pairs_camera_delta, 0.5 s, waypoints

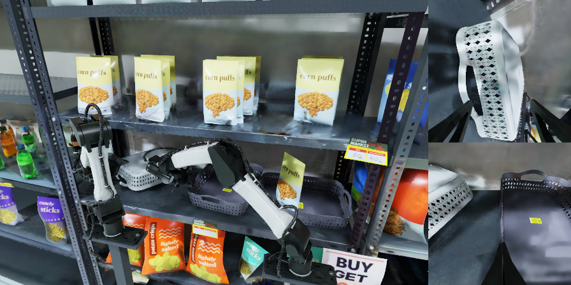R -96 158 1108, 38 19 90, 92 5 -40, 0. L -419 131 1183, 43 4 90, 42 -89 -16, 94. Camera 675, 0 -91 -40

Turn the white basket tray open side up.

R: position x=+2 y=+7 z=+1 rotation rx=-2.1 ry=-0.2 rz=+0.4 | L: position x=+2 y=-2 z=+7 rotation rx=+0.5 ry=+0.1 rz=-0.4 grip=+1
